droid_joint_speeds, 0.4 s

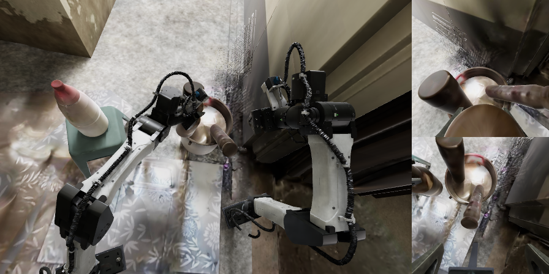R joints -13 77 98 -84 -6 -12, 272 -347 644, 46 -1 -89, 0 -100 1, 94. L joints -44 127 111 -15 21 17, 404 -183 542, 31 -82 -48, -95 -32 -7, 42. Camera 82 -6 1149, 31 -25 -91, -31 -94 15

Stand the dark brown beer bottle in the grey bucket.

[0.00, 0.00, 0.00, 0.00, 0.00, 0.00, 0.00, -0.07, 0.43, 0.43, 0.05, 0.09, 0.07, 1.00]
